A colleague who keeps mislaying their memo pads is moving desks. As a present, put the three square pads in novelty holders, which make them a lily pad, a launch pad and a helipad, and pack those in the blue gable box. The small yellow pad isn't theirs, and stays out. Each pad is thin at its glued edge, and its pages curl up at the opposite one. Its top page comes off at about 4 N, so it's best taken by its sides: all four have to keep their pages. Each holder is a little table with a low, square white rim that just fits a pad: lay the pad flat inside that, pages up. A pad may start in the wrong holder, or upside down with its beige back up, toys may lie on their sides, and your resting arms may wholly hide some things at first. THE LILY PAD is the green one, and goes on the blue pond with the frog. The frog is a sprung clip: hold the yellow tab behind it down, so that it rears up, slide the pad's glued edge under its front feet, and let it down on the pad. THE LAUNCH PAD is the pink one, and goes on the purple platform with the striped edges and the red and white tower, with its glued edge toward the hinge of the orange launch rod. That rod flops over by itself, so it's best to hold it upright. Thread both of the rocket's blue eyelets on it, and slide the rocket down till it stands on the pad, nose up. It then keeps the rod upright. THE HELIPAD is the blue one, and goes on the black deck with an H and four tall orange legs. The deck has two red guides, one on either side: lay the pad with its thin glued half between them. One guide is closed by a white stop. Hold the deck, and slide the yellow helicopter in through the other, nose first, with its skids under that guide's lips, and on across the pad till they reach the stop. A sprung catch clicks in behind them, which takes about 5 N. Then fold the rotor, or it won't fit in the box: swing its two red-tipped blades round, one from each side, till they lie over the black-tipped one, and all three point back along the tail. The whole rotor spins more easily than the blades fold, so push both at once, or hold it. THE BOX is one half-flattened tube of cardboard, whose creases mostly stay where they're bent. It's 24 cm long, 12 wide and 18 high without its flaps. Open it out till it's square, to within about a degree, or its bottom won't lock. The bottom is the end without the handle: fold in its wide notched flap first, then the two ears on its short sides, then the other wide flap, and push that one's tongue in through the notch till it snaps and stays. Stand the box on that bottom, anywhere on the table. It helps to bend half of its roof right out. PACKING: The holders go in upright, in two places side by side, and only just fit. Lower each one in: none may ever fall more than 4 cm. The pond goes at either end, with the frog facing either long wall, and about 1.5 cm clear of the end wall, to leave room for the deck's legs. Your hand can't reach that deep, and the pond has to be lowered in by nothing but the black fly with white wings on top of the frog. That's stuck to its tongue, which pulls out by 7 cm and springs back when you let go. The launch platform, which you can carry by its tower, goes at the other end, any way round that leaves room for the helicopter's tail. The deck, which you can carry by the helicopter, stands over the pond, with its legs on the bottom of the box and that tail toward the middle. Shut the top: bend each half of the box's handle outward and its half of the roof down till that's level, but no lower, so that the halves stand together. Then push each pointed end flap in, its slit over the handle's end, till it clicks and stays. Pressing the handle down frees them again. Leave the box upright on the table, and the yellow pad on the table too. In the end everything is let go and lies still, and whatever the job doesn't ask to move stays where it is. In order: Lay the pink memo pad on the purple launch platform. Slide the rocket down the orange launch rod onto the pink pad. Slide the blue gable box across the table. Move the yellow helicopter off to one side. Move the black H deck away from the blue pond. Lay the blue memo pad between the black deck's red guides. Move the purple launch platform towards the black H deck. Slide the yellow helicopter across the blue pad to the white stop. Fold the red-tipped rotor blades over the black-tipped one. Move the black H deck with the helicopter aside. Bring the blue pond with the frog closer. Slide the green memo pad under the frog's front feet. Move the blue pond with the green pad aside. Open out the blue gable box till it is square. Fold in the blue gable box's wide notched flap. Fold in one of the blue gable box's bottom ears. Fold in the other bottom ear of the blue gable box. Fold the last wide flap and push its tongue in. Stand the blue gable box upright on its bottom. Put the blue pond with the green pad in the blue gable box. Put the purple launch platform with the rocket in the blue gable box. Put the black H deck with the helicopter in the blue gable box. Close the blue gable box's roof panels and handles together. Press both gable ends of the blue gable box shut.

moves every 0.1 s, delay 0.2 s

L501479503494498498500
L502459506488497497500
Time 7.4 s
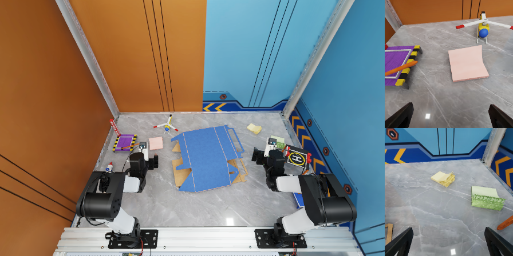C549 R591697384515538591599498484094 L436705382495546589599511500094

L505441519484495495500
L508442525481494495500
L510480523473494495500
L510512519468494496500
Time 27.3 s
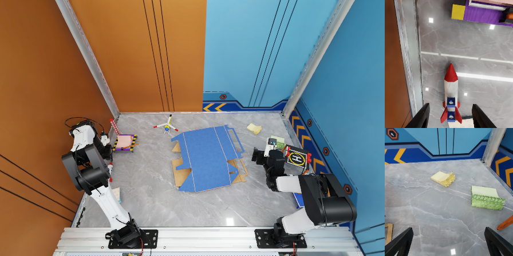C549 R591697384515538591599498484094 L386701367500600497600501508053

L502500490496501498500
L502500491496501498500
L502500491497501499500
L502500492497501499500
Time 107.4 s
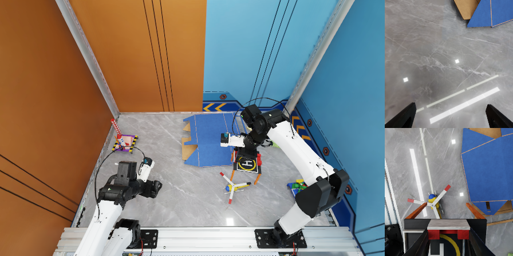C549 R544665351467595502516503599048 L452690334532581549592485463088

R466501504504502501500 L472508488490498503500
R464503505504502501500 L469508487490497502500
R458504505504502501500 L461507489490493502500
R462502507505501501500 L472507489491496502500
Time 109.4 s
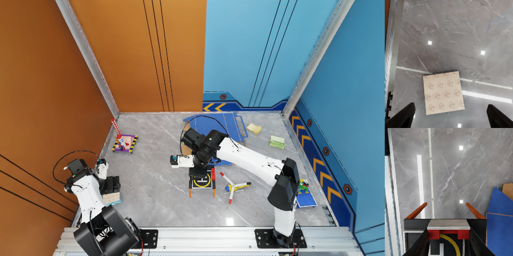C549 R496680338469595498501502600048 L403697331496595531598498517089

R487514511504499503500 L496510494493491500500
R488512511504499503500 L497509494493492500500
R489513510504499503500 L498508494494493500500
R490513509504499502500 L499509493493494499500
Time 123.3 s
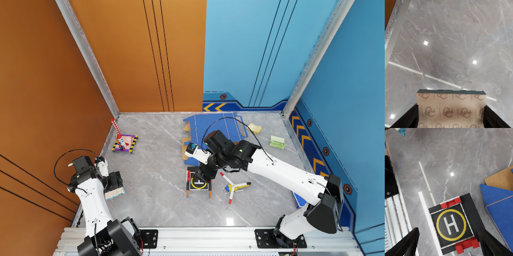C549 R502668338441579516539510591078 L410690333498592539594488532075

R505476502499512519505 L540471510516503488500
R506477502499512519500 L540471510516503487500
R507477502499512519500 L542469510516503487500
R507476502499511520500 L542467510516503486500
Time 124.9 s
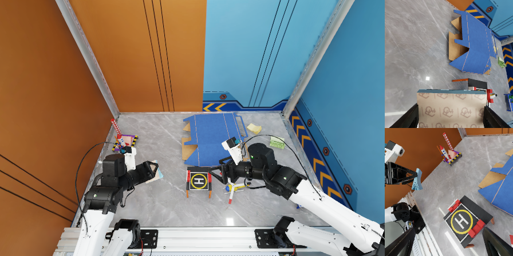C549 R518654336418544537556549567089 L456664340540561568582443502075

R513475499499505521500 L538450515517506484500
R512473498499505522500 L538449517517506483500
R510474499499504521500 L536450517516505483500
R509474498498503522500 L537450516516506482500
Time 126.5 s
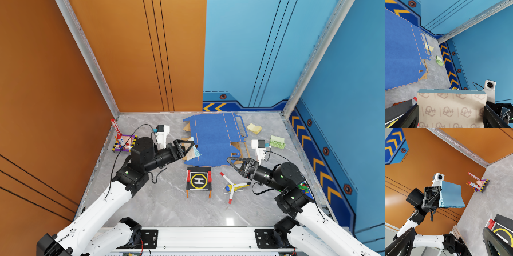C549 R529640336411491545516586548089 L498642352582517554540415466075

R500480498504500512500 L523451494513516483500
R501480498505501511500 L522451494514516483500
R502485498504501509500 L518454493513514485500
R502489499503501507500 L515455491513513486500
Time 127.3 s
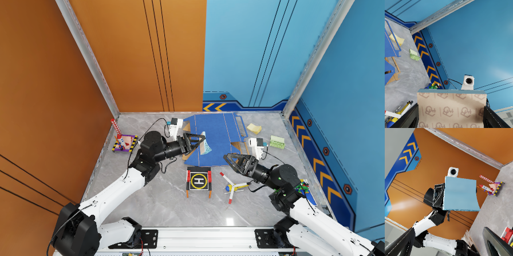C549 R527637337412479543503588548089 L510637354594500535516410459075

R502494500502502503500 L508465492511509490500
R502494500502502503500 L508465492511508490500
R502494500502502503500 L506466492511507491500
R502494500502502503500 L504468492510505493500
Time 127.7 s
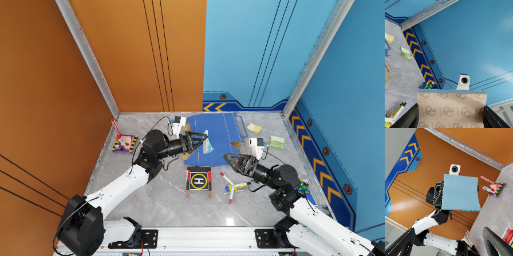C549 R527637337412479543502588548089 L512635355596496529509410457075

R502494500502502503500 L502469491510504494500
R502495500502501503500 L501470492510503494500
R502496499502501502500 L501471492509503494500
R501498499 L501472492509503495500
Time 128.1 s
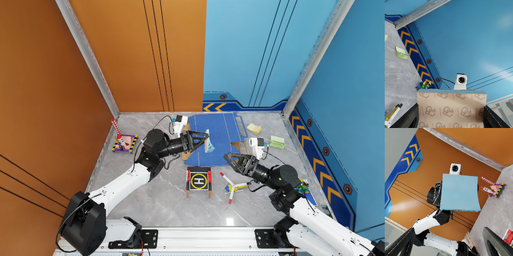C549 R528636337413478543502587549089 L513634355596493526506410456075

L501473493509503495500
L501473493509503495500
L501473493509502495500
L501473493509502495500
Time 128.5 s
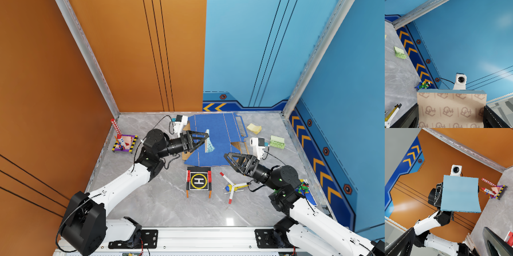C549 R528636337413476544501587549089 L513634354596493525505410456075

L501473494509502495500
L501473494509502495500
L500473494509502495500
L500473494509502495500
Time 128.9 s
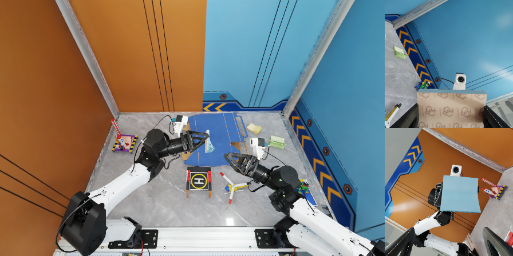C549 R528636337413476544501587550089 L513634354597493525505411456075

L500474494509502495500
L500474494509502495500
L500474494509502495500
L500500500500500500500
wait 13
L500500500
hold
hold
hold
hold
hold
hold
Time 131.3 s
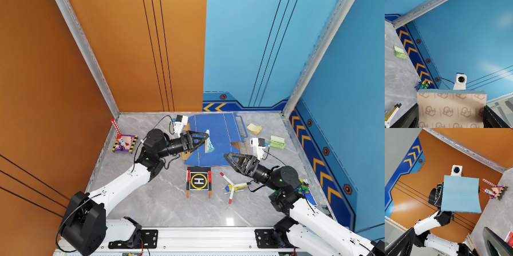C549 R528635337413476544501587550089 L513634354597493525505410456075

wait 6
L500497499
L500493499502500499500
L500490498503501498500
L500487497504501498500
L500487497504501498500
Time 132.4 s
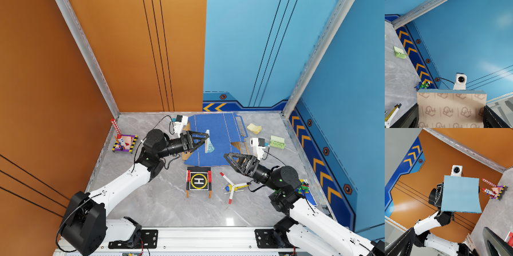C549 R528635337413476544501587550089 L513634354596492525505411455075

L500486497504501498500
L500483496505501497500
L500483496505501497500
L501481496506501497500
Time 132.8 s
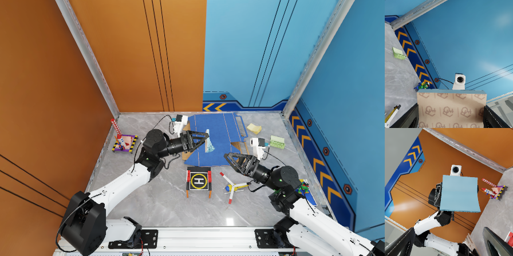C549 R528635337413476544501587550089 L513633354596491525504411454075

L501479495506502497500
L501479495506502497500
L501480495505502497500
L501482496505501497500
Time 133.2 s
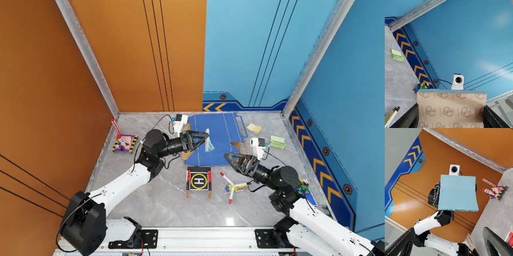C549 R528635337413476544501587550089 L513632354596490525503412452075

L501483496504501498500
L501484497504501498500
L500485497503501498500
L500485497503501498500
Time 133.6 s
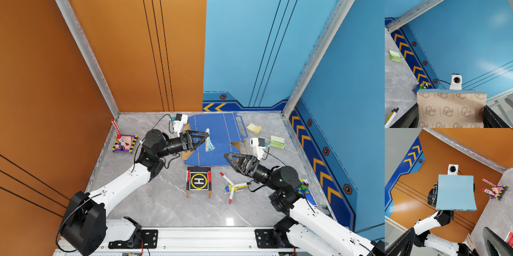C549 R528635337413476544501587550089 L513631354596489524502413451075

L500485497503501498500
L500485497503501498500
L500485497503501498500
L500486497503501498500
L500490497
L500495498
L500497498
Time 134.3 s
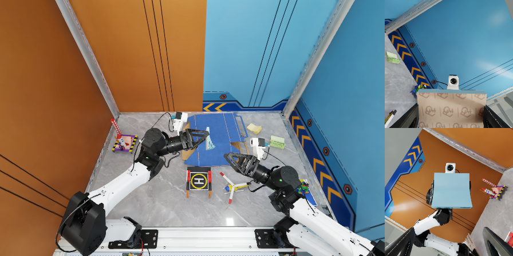C549 R528635337413476544501587550089 L514628353596487523501414450075

L500497498
L500497498
L500497498
L500497498
L500497499
L500497499
L499497499
L499497499
L500497499
L500497499
L499498499
L499498499
L499498499
L499498499
L499498500
L499498500
L499498499
R494498504 L499498499
R487497508 L499498500
R482495511499500500500 L499498499
R482488513 L499498499
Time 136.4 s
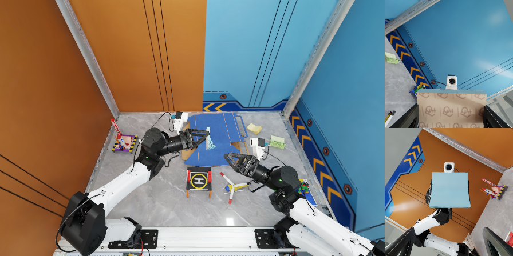C549 R527636337413476543501587550089 L514627353596487523500414449075

R485482512503502502500 L499498499
R488478509505503503500
R489479509504503503500
R490482509504502503500
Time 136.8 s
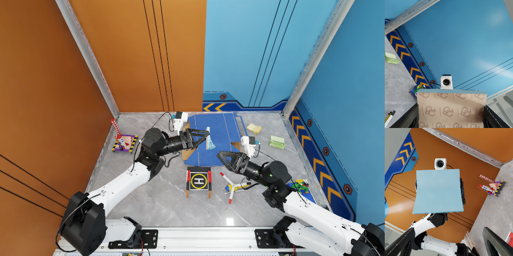C549 R521638340412481543503589546089 L514627353596487523500414449075

R494483507504502503500
R494484506504502503500
R494483505503501503500
R493483506503501503500
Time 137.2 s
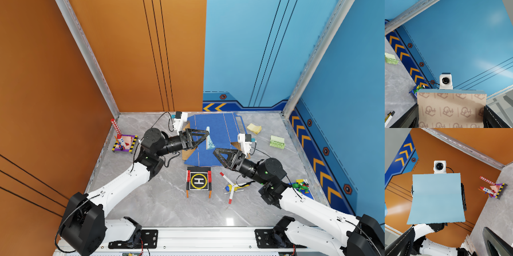C549 R517637342412480544503589546089 L514627353596486522500414449075

R493483506503501502500
R493483507503501502500
R493483508503502503500
R496485508503502503500
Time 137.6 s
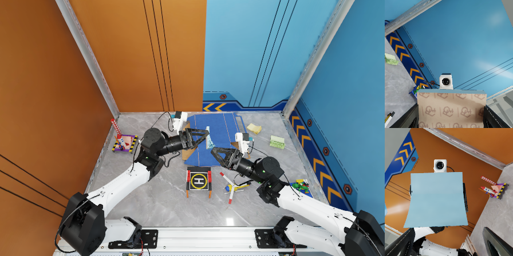C549 R515636343412480543503588547089 L513627353596486523500414449075

R498486507502503503500
R501485507503503503500
R501484506503503503500
R501485506503503503500
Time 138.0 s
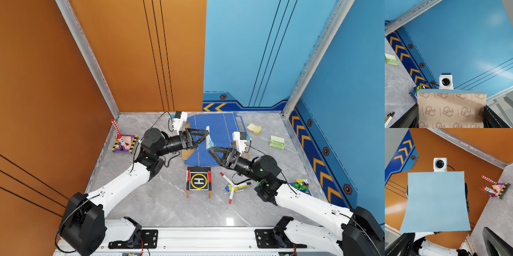C549 R513636343412480542503588547089 L513627353596486523500414449075

R501485506502503503500
R502485506502503504500
R502485506502503504500
R502485506502503503500
R502485506502503503500
R502485506502503504500
R502485506502503504500
R502485506502503504500
R502485506502503504500
R502485506502503504500
R502485506502503503500
R502486505502502503500
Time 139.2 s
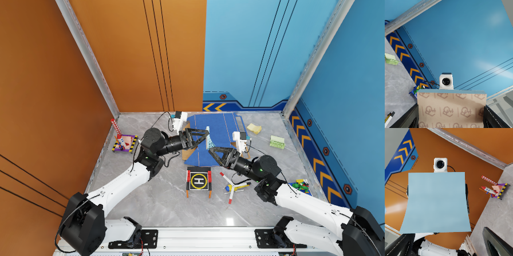C549 R513636343412480542503588548089 L513627353596486523500414449075

R503488504502502503500 L501502499
R503490503501502503500 L501503500
R503491503501502503500 L501504500
R503490503501502503500 L502504500
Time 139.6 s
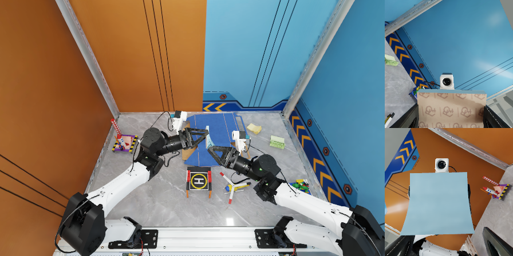C549 R512635343412480542503588548089 L513626353596485523499415448075

R503490503501502503500 L502504499
R503490503501502503500 L501504499
R503491503501502503500 L501504500
R503491503501502503500 L501504500
R503491503501502503500 L502504499
R503491503501502502500 L501504499
R503491503501502503500 L501504500
R503492503 L501504500
R503493503 L502504500
R503493502 L501504500
R503493502 L501504500
R503493503 L502504500
R503493503 L502504500
R503493502 L502504500
R503493503 L501504500
R503493503 L501504500
R503494503 L502504500
R503493502 L501504500
R503493502 L501504500
R503493503 L501504500
R503493503501502502495 L501504500
R503494502501502502495 L501504500
R503494503501502502495 L501504500
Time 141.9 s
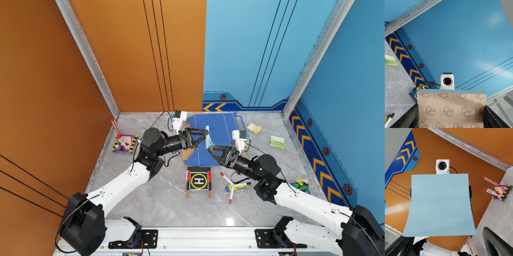C549 R512634343412479542502588548089 L513626353596485523499415448075

R503495503501502501495 L502504499
R503495503501502501495 L502504499
R503496503500502501495 L501504499
R503497503500502501495 L501503499
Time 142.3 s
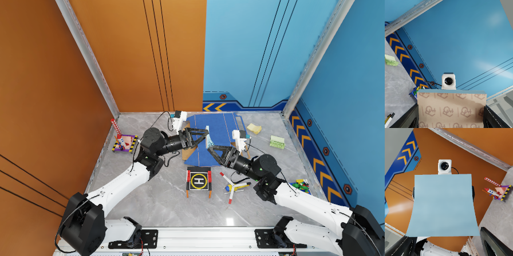C549 R512633343412478542501587549081 L513626353596485523500415448075

R503497503500502501495 L501503499
R503498504500502501495 L502503499
R503498504500502501495 L502503498
R503499504499502500495 L502502498
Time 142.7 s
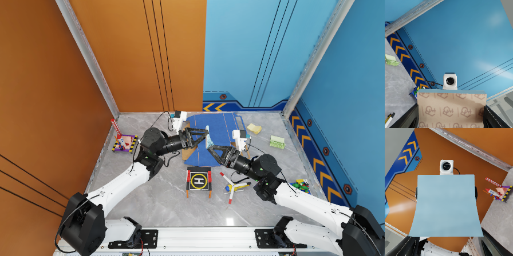C549 R512632343412477542501587549075 L513626353596486524500414448075

R503499504499502500495 L501502498
R503499504499502500495 L502502498
R503499504499502501495 L502502498
R503499504499502501495 L501502498
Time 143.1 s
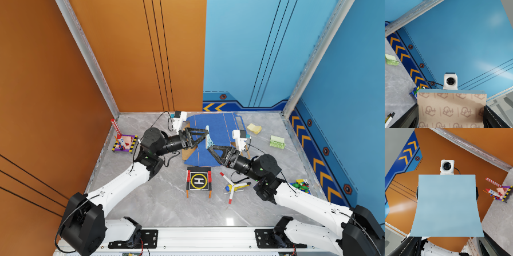C549 R512632343412477542501587550070 L513626353596486524500414449075

R503499504499502501495 L501502498
R503499504500502500508 L502502498
R503499504 L502502498
R503499504 L502502498
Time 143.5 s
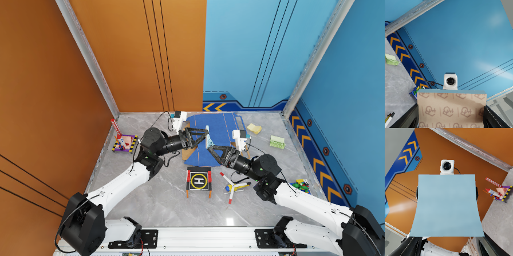C549 R512633343412477542501587550069 L513626353596486524500414449075

R503499504 L502502498
R503499504 L502502498
R503499504 L502502498
R503499504 L501502498
R503499504 L501502498
R503499504 L501502499
R503499504 L501502498
R503499503 L501502498
R502499503 L501502498
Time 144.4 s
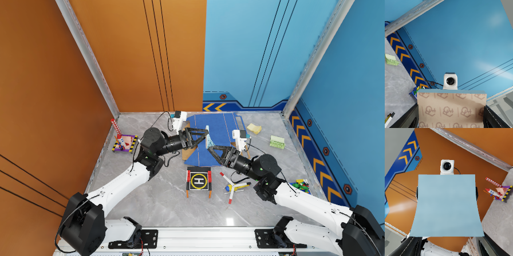C549 R512633343412477541501587550069 L513626353596486524500414449075

R502499503 L501502498
R503499503 L501502499500501501518
R503499503 L501502499500501501518
R500501500 L500501501500499500511
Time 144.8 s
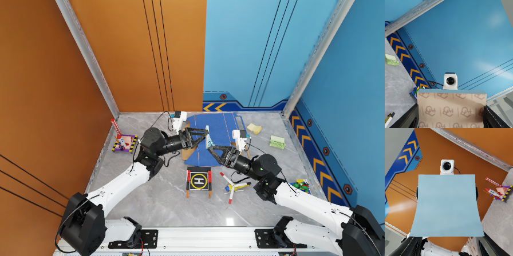C549 R513632344412477542501587550069 L513626353596486523500414449078

R493507490499495498500 L496499509499495499500
R491509487499493497500 L495498513498493498500
R490509486500492497500 L494498514498492498500
R489509485500492497500 L486499512498492498500
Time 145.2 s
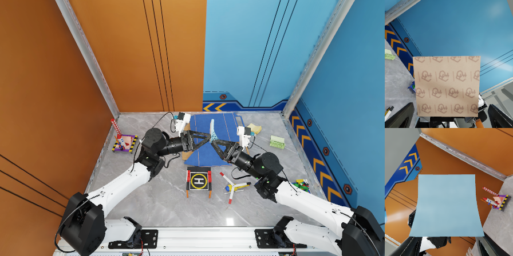C549 R516630348417475550503587549069 L515627349598488516498415447092

R489509485500492497500 L477500510498492498500
R489509485500492497500 L478499510498492498500
R489510484500491497500 L474496509499492497500
R489510484501491496500 L476494509499492497500
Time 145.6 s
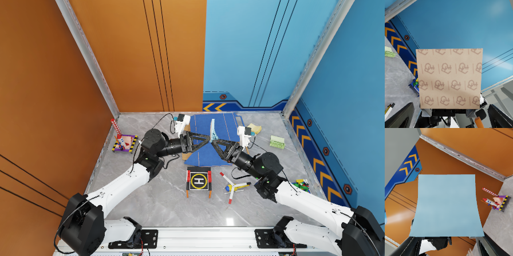C549 R516630348417475550503587548069 L513629348598489515498415448092

R489510484501491496500 L475497509498492497500
R488510484501491496500 L480494510498492497500
R488510483501491496500 L482494509498492496500
R488510483501491496500 L483494510498492496500
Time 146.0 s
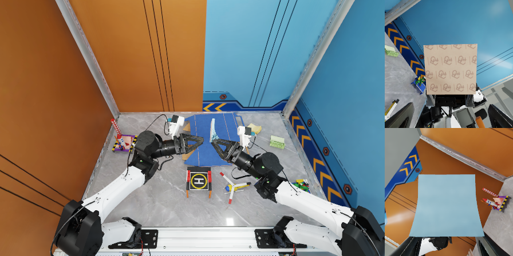C549 R516630349418474551503587548069 L508630347598489515499415447092

R488510484501491496500 L482495511498492496500
R489510484501491496500 L481493511498492496500
R489510484501491496500 L482492510499492496500
R488510484501491496500 L482492509499492496500
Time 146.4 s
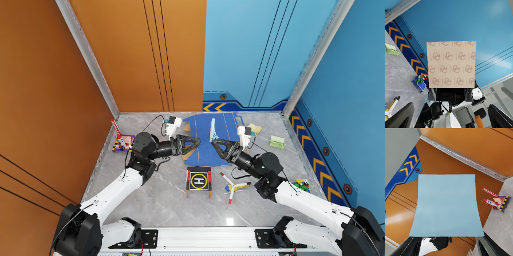C549 R516630349418474551503587548069 L506631347598489515499415448092

R488510484501491496500 L485492510499492496500
R488510484501491496500 L488492511499491496500
R488510484501491496500 L490492512499491496500
R488510484500491496500 L490492513499491497500
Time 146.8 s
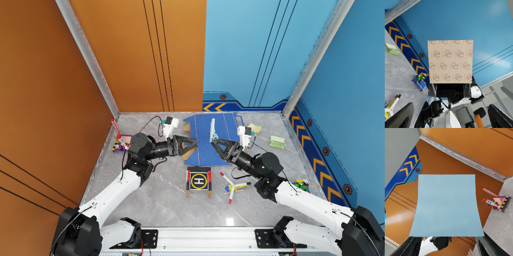C549 R516630349418474551503587548069 L503630346598489514498415448092

R490510486500492496500 L491493513499491497500
R492510488500493496500 L491493513499491497500
R493510489500494497500 L491493513499491496500
R493510490500494497500 L491493513499491496500
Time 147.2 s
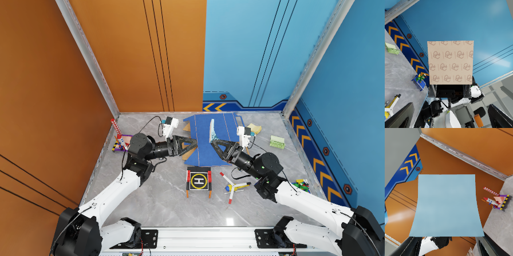C549 R515630348417474549502587549069 L503630346598489514498415448092

R494510490500495497500 L491493513499491496500
R494510491500495497500 L491492514498491497500
R494510491500495497500 L491492513498491497500
R494510491500495497500 L492493512499491497500
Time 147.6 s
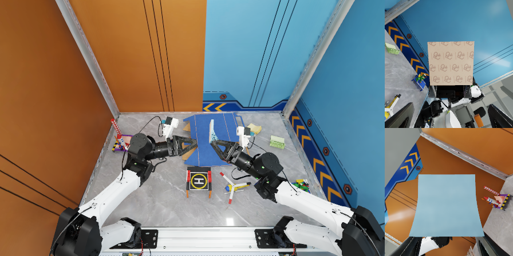C549 R515630347416475549502587549069 L503630346598489514498415448092

R494510491500495497500 L492493512499492497500
R494510491500495497500 L493494512498492497500
R494509492500496497500 L493495513498492497500
R496509494500497497500 L493495513498492497500
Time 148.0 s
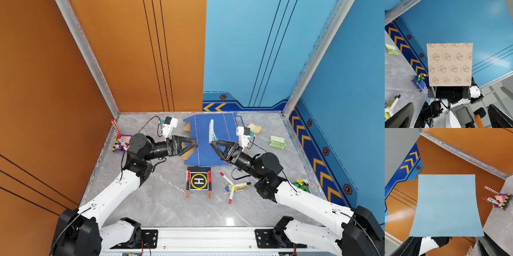C549 R515630347416475547501587549069 L502630346598489515498415447092

R498507497 L493495513499492497500
R499507499 L493495512499492497500
R500507500 L493495513499492497500
R500506500 L493496513498492497500
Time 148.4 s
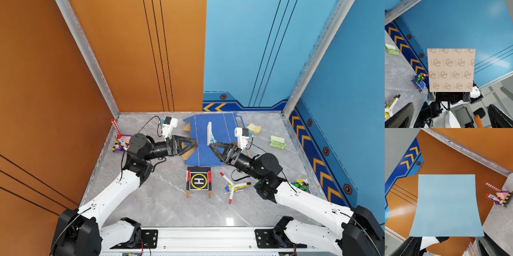C549 R514630345414475545501587550069 L502630346598488515498415448092

R500506500 L493495513499492497500
R500506500 L493496513499492498500
R500506500 L493496513499492498500
R500506501 L493496513498492498500
